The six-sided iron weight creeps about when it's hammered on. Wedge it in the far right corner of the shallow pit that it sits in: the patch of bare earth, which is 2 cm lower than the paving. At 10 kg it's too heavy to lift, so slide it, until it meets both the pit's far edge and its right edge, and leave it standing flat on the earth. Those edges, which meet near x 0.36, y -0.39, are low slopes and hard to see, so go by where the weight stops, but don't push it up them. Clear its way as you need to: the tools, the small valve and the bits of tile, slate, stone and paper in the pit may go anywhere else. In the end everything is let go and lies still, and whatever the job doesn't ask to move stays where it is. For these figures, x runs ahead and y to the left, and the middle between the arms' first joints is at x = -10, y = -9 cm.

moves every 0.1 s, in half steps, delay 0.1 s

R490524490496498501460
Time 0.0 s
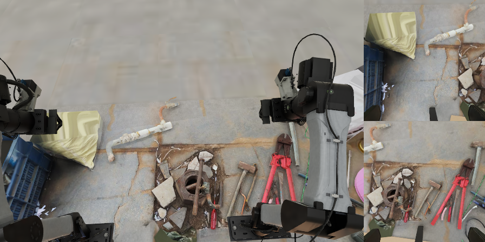C556 R569643352495588547600501508092 L393640342496587549600502504093

R481546482493496503460
R471584471488494508473
R465604464488492510491
R456628456483492513500
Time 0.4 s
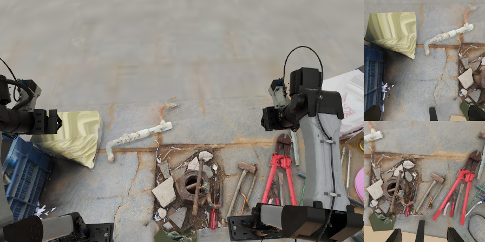C556 R566658348492592538599504511045 L393640342496587549600502504093

R450640456480492516500
R447658454473494519500
R445668451467494520500
R444664447469494520500
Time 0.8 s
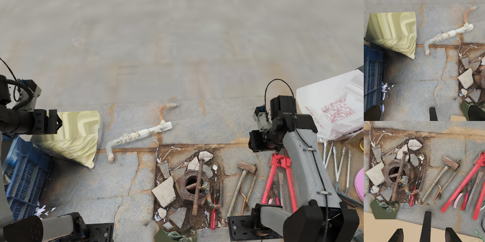C556 R559686341485596522598512514045 L393640342496587549600502504093

R444656447471494520500
R444652445471494520500
R444650445471496520500
R442650447471496520500
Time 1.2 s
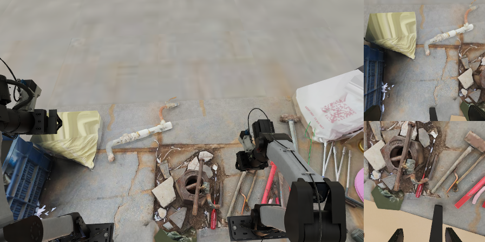C556 R552714333478597507596521516045 L393640342496587549600502504093

R442648447471496520500
R439646458477496520500
R438644466484498517500
R435632490493502515500
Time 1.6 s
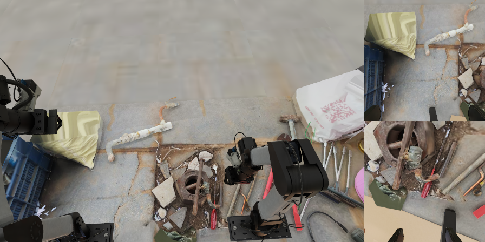C556 R544742329471596498594529519045 L393640342496587549600502504093

R433624506497506512500
R450596485490508506500
R468574460483508502500
R481538475489508504500
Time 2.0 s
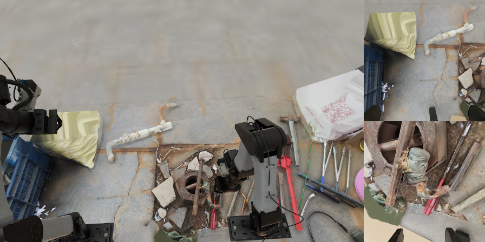C556 R537761325469595495593531518045 L393640342496587549600502504093

R485516493495506505500
R487502505499504506500
R486498507501502506500
R488500508
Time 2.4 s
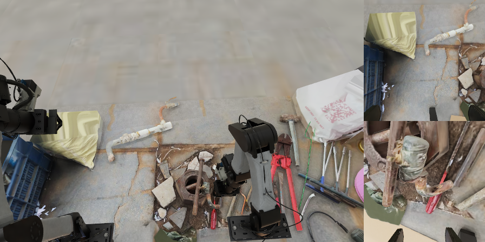C556 R537763323470595493594531516045 L393640342496587549600502504093

R488500508
R489500504
R490500506
R494500507
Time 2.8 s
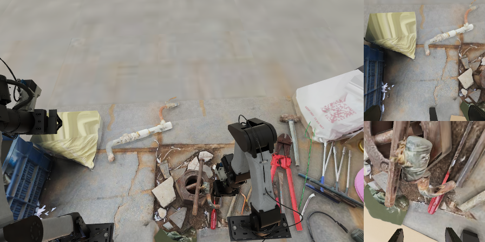C556 R535762323467594493593533515045 L393640342496587549600502504093

R499500506
hold
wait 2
R495518497500500500495
R490536492498500500495
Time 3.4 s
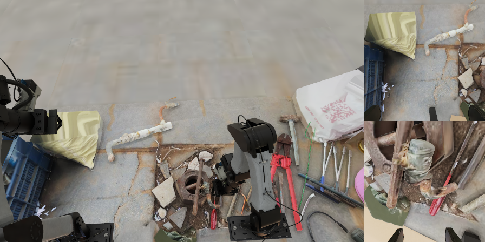C556 R535763325466594495593534516043 L393640342496587549600502504093

R482558488496500499500
R475568491498502500500
R475568493
R478564487
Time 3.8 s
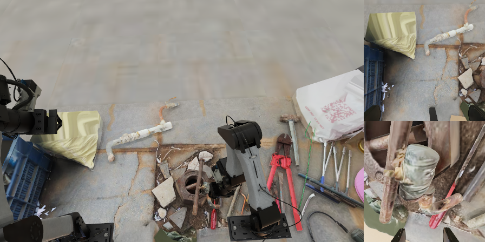C556 R530774324466594496592535518041 L393640342496587549600502504093

R487552485495504497500
R491544486495504497500
R492536488
R494532490
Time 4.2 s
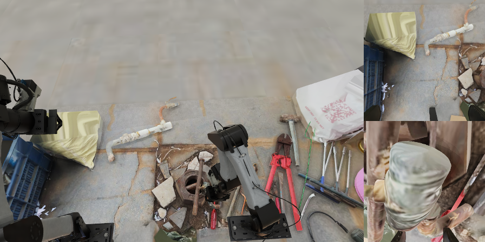C556 R528783323466594494592535516041 L393640342496587549600502504093

R498520491
R501510494
R503502497
R502502498
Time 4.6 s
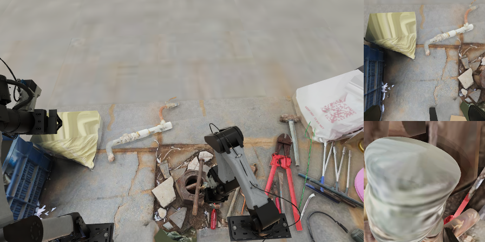C556 R527785322466594494593535515041 L393640342496587549600502504093

R505502497
R505502497
R505502497
R505500497
R505500497
R505500497
R503500497
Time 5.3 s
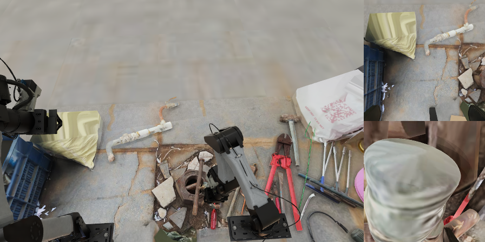C556 R527785322466594494593534515040 L393640342496587549600502504093

R503500497
hold
hold
hold
R500500500500500500460 L523514497498504500460
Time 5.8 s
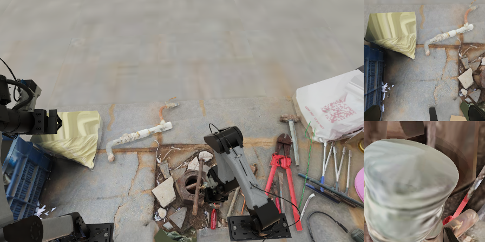C556 R527785322467594494593534515040 L393640342496587549600502504093

R500500500500500500460 L546530494496506499460
R500490502500500500478 L575558494494506501479
R496480507504500501477 L588570492494500501500
R497458516506500501477 L599598495485496501500
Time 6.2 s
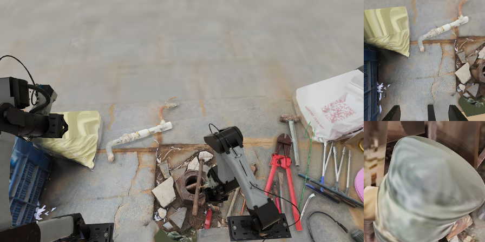C556 R527785322467594494593534515024 L405650342501589545600501495051

R495436523506502501490 L604620502479490504500
R492408539509504506490 L608620501481490504500
R488392557512506509490 L609614497485488505500
R518418557510494500490 L608604493489488504500
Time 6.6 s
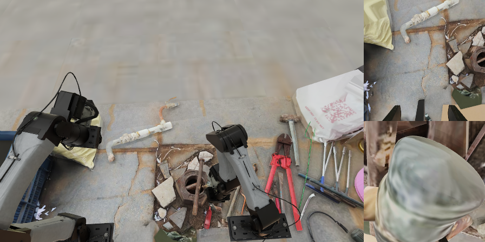C556 R529775322469595493594532514024 L426670342502594534599502490051

R548450553508484493490 L610602493491488502500
R580482585515468487490 L614596502492488498500
R591494630528454484490 L621588508495490497500
R598498673538444484490 L622594504492492498500
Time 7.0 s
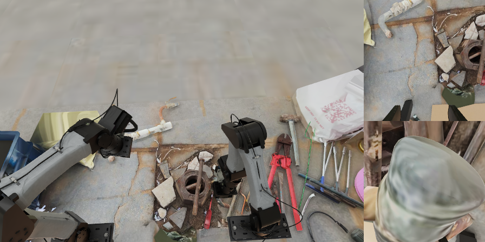C556 R541771327477596487595525517024 L448686342503596529599501489051

R605500684541440480490 L619604497488494499500
R615504668536438477490 L619608497487496501500
R622510647528440473490 L625604500488496499500
R624516635522440472490 L636594505491498494500
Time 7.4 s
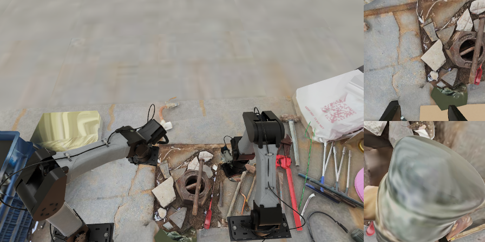C556 R558773356489599502590509542024 L467707340499598520599503487051

R627514634522442472490 L640592506491498492500
R627512642523442470490 L641594502488500491500
R628510646523444470490 L641598502487500493500
R634510646523446468490 L641602500485502493500
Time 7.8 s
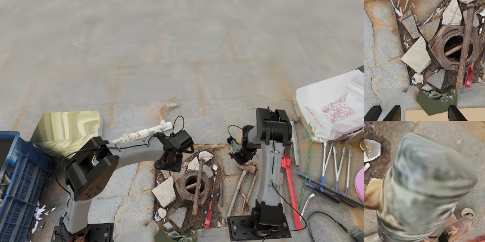C556 R576777377501599511577492563024 L489725341500599513599502484051

R633506643521446468490 L639606499485502493500
R628506638519446467490 L620614495485502493500
R627506640519446469490 L604620494487502495500
R610514624518452473490 L573620493491500496500
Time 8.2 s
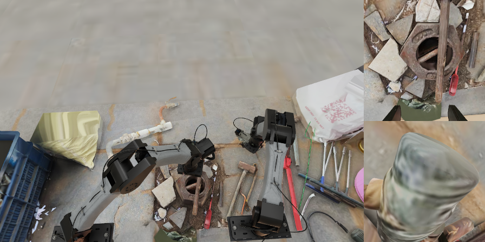C556 R596782398511597521559476577024 L508746341502600506598499482051

R596520607516458475490 L556618496495500495500
R562530571512472482490 L532594495
R539536545508482490490 L521574496
R522530529505488495490 L517538498
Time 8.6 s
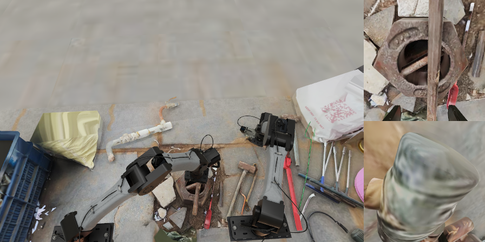C556 R606791408516595528544468584024 L512764340501600503598500482051

R518520529507494497490 L518514500
R518506522507498497490 L520502500
R514502513 L522500501
R512500509 L520500500
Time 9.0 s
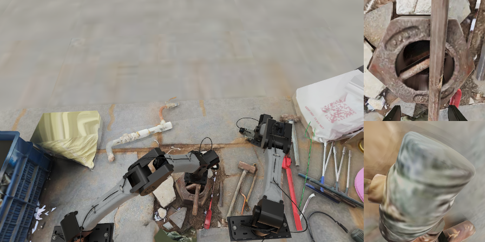C556 R606794411516594530541466584024 L512766340501600503598500482051

R513500507 L520500500
R513500507 L515502499
R513500507 L507504497
R513498507 L500506498
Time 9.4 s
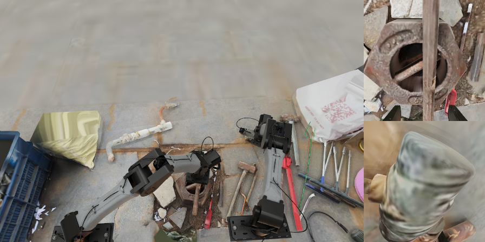C556 R606794411517594531541465584024 L514765340503600504598497482051

R511498504
R509496504
R507496504
R503496503
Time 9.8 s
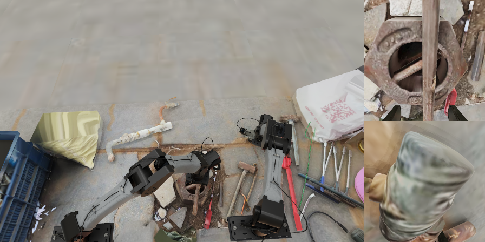C556 R608794411517594531540465584024 L514766340503600504598497482051

R502496502
R499496504
R499496504
R499496504
R499496504
R499496504
R499496504
R500496502
R500496502
R500496502
R500496502 L504518501500500502493
R500496502 L508534502500500502493
R500496502 L506556499
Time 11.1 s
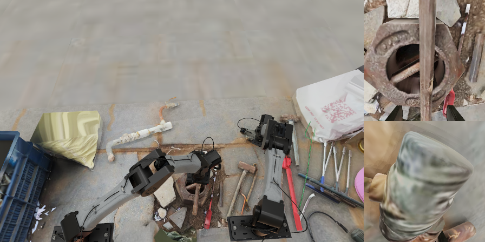C556 R608794411517594531541465584024 L516767341505600505598496482044

R500496502 L501568494
L495564493
L493552492
L493540494
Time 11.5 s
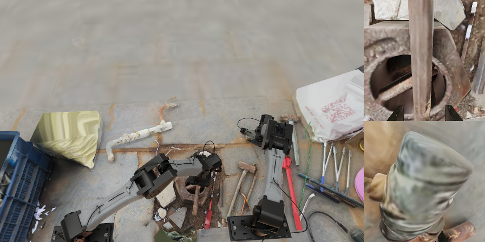C556 R608794411517594531541465584024 L517778341503600504598497482044

L497534497
L497522497
L497512497
L498504498
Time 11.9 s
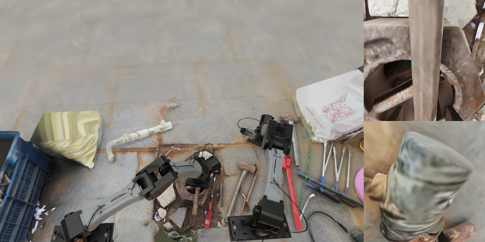C556 R608794411517594531541465584024 L516782340503600503598498482044

hold
hold
R500498502500500500526 L500502498500500500460
R500498502500500500526 L500502498500500500460
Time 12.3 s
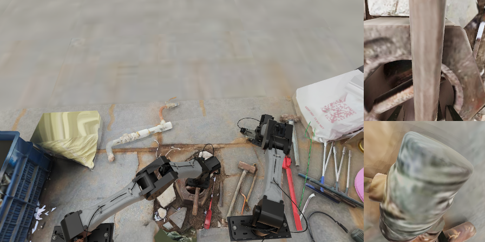C556 R608794411517594531541465584028 L516782340503600503598498482021

R500498502500498500521 L498502500500500500479
L498502500500500500480
L498502500500500500480
hold
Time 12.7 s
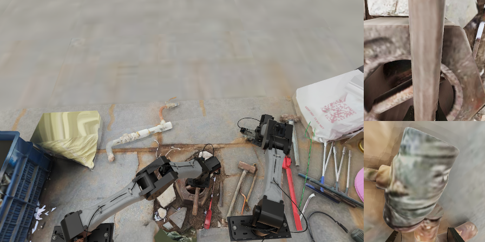C556 R608794411516594531542465584049 L516782340503600503598498482021

R505480507
R507464516503498497500
R502444517 L503484503502500498490
R496428520505496497500 L509468506
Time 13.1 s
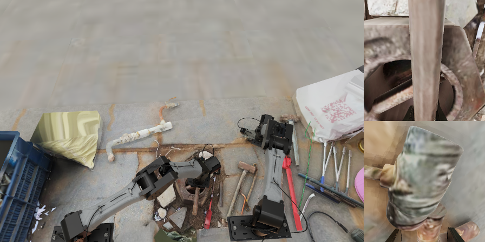C556 R608792412516594531542465584049 L516782340503600503598498482021

R478418506500494498500 L497452514502496498490
R461420492498492500500 L485436523500494498490
R432444465491492502500 L457424517500494500490
R403466448487490503500 L442412512500496502490
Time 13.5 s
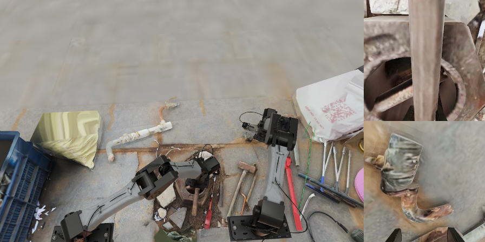C556 R606779411516594531541465584049 L513782338502600503598499482021

R374492432485490505500 L407418521
R360508421485492505500 L388426533504494491490
R355516413485494505500 L367436539506494491490
R355516412483496504500 L353444536504496493490
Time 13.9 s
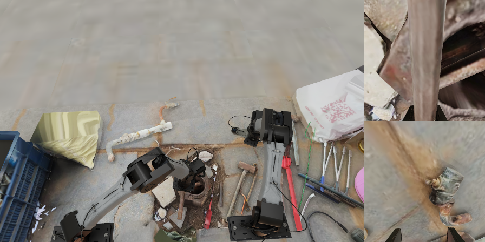C556 R584779399509597524536474590049 L490781335498600499599502486021

R357512412483498504500 L354452532503498495490
R359510414485498503500 L357458528504502493490
R364526399481500502500 L354468524503502495490
R369544378475500501500 L348476520501504496490
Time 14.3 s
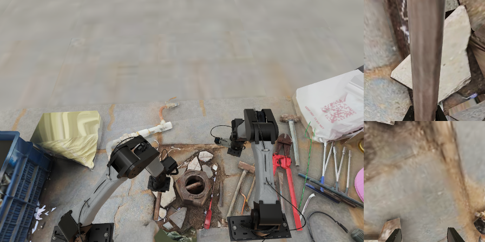C556 R560782384505599513531486594049 L461783334498600497600502491021

R385540406481502502500 L345486509498506498490
R397534437489502504500 L342494501496508499490
R436536455493506503500 L373502520501510496490
R466544460494506501500 L400512538507512495490
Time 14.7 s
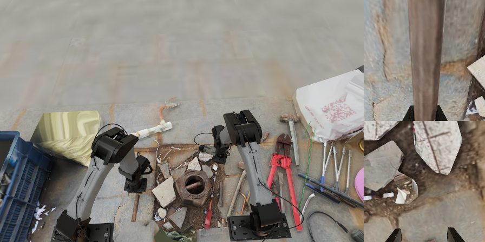C556 R542784376503599510529490595049 L434785334498600495600502495021

R490542463494504499500 L443532535507512495490
R500540463492504498500 L470546518502512498490
R499534467492500498500 L487540503500510500490
R499532467492500498500 L496526501500508500490
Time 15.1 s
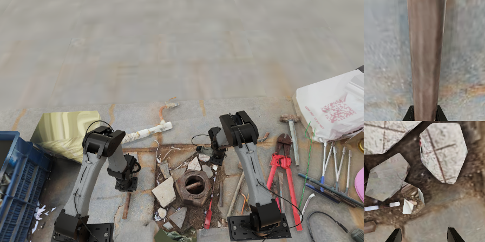C556 R541785376502599510532490594049 L427794336499600497600501492021

R499532467492500498500 L498506508
R499532467492500498500 L499498512
R498526471492498498500 L499494512
R496514483 L499492512
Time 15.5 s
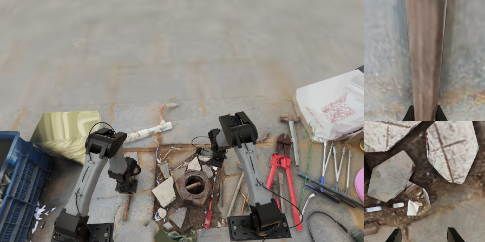C556 R542789372503600507532492595049 L427795336499600497600501491021

R497504495 L499492512
L499492512
L498492510
L498492508
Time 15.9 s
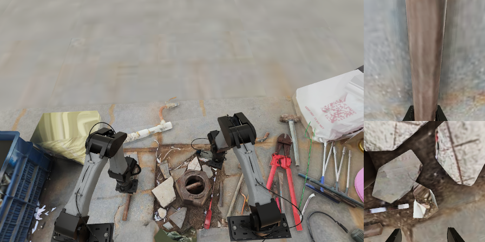C556 R541789372503600507531493595049 L427795337499600498599501489021

L498492508
L498492510
L500492510
L502492511
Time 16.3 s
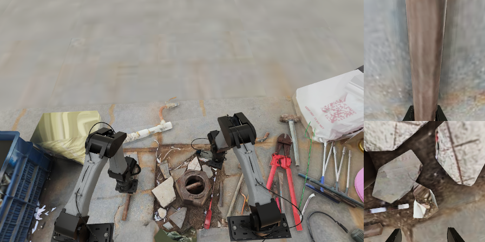C556 R541789372503600507531493595049 L427795336499600497599501489021

L502492511
L504492511
R506510499494496501507 L502492509502498498530
R513520497487492501508 L502494509502498498530
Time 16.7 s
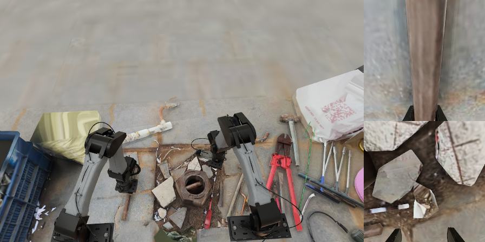C556 R541789372503600507531493595052 L427795337499600497599501489027

R510532500489492502500 L502486511502498498522
R510538502495492503500 L501486496500500498500
R508538500 L498470489
R507534495 L499454487
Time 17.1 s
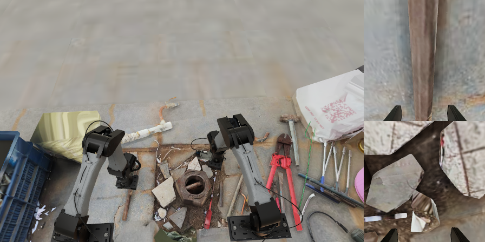C556 R541795372502600502528498596056 L428790342501600502599500490049

R504530499 L494428482
R499526504 L489412475
R501516506 L478400469494500501500
R501506506 L471400465491500502500
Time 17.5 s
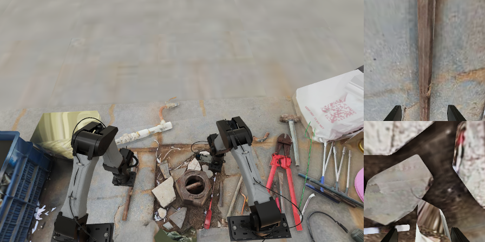C556 R541800371502600501527499596056 L426774340500600501600500491049

R501500506 L471424473494502501500
R501498506 L478448487
R503498507 L486480487494504501500
R503500505 L492500480492504500500
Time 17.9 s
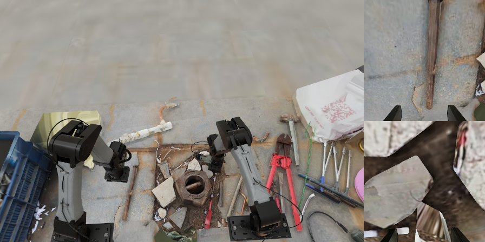C556 R541800371502600501527498596056 L423760341500600502600500491049

L497512477492504500500
L496514479494502501500
L499514477494502501500
L497514475492502500500
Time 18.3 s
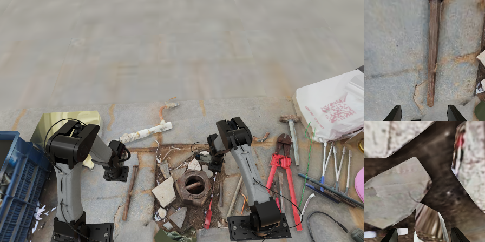C556 R541800371501600502527498596056 L422760340500600501600500491049

L498512479494502501500
L499512484
L499512484
L499510487
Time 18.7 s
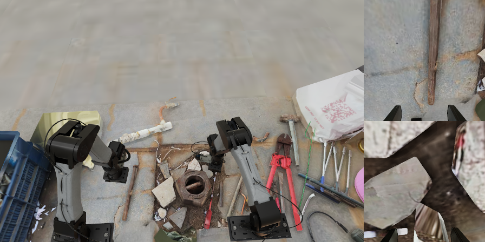C556 R541800371501600502526498596056 L422761339500600500599500490049

L500508490
L501504496
hold
hold
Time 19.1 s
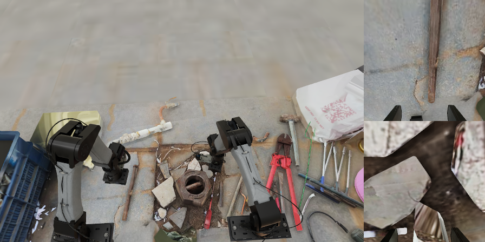C556 R541800372501600502527498596056 L422762337500600498599500490049

hold
R500500500500498498494
R500500500500498500494
R500500500500498500488
